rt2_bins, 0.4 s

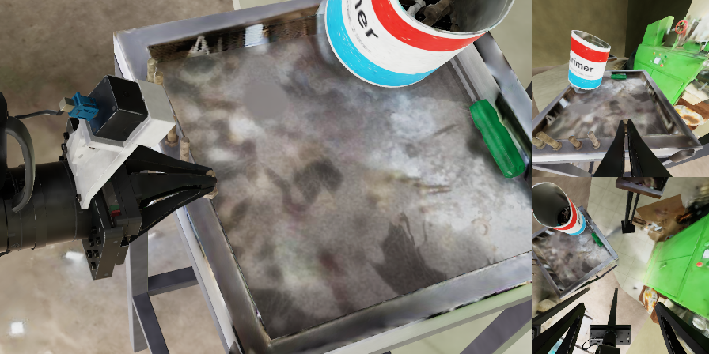R 276 -270 302, 48 0 -88, 2 -100 1, 95. L 301 84 100, 56 -81 -19, -81 -58 7, 6. Camera -7 16 692, 49 3 -87, 27 -96 12

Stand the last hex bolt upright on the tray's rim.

0 128 128 128 128 128 128 0 132 133 110 127 123 126 255
